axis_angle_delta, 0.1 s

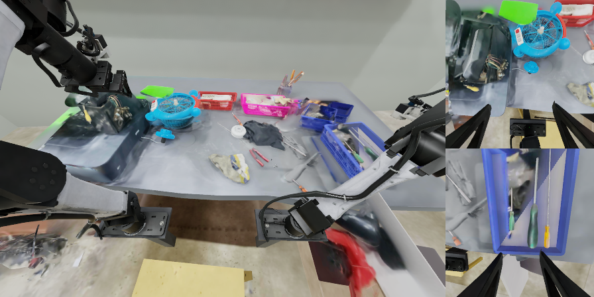R 218 -613 177, 24 4 -97, 10 -99 -1, 55. L 276 307 307, 48 0 -88, 2 -100 1, 92. Camera -113 -16 542, 63 -1 -77, 1 -100 2

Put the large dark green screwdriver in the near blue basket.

right position: 0.2 0.4 1.6; rotation: -0.55 -0.84 0.00 2.2; gripper: 5.5
left position: 0.0 0.0 0.0; rotation: 0.33 -0.55 -0.77 0.1
